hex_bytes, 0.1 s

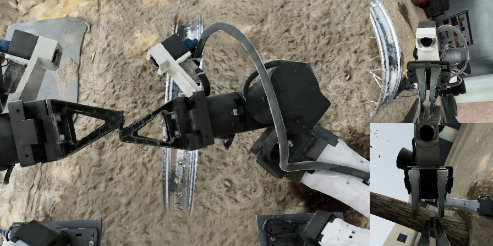R -64 310 95, -96 -14 -25, -21 94 27, 6. L -85 296 108, 95 14 26, 22 -93 -28, 25. Camera 870, 1 94 33, 100 -1 0

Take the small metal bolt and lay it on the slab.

800800800800800800FFF8008047FF800800800B70
